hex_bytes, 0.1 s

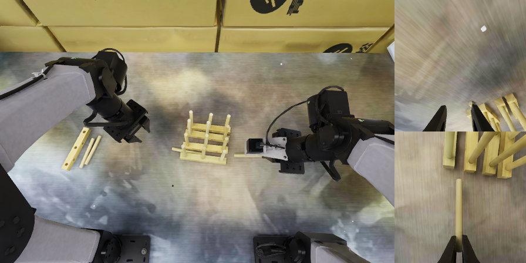R 184 512 154, -38 91 16, 5 -16 99, 8. L -159 513 216, 24 97 -5, 62 -11 77, 32. Camera 572, 0 92 40, 100 0 0

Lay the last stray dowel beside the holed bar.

800800800800800800FFF7978288177BC81E720A51
